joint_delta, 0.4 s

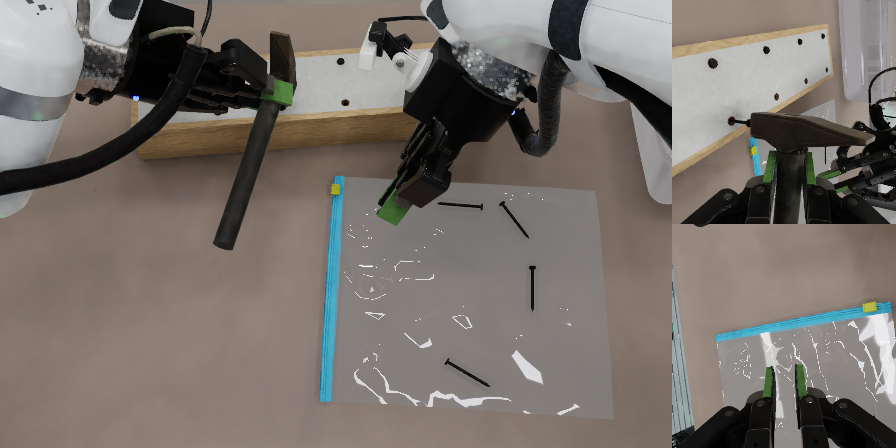R joints 27 7 -3 -121 40 112 -70, 417 -74 92, -37 48 -80, 87 -13 -48, 17. L joints -18 6 -4 -126 -77 134 45, 524 45 126, 10 -81 -58, -18 -58 79, 23. Camera 15 -10 854, 45 -1 -89, -1 -100 0

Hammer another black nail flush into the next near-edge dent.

R575462531504228406850501 L502517501499483502528478
